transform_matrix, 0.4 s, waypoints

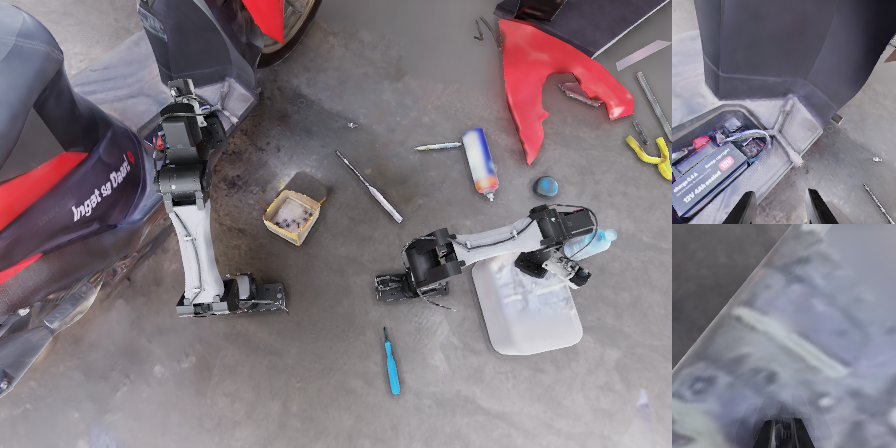R -11 -507 188, -34 -28 -90, -72 69 6, 12. L 336 236 426, 83 1 -56, 9 -99 12, 32. Camera -164 -5 1298, 27 -2 -96, -8 -100 0
right matrix: -0.607 -0.718 -0.339 -0.011 -0.665 0.693 -0.278 -0.507 0.435 0.056 -0.899 0.188; gripper: 0.012
left matrix: 0.557 0.095 0.825 0.336 0.149 -0.989 0.013 0.236 0.817 0.116 -0.564 0.426; gripper: 0.032

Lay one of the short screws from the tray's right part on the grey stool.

right matrix: -0.619 -0.713 -0.330 -0.016 -0.635 0.702 -0.324 -0.513 0.462 0.009 -0.887 0.191; gripper: 0.009
left matrix: 0.556 0.094 0.826 0.336 0.149 -0.989 0.012 0.236 0.818 0.116 -0.564 0.426
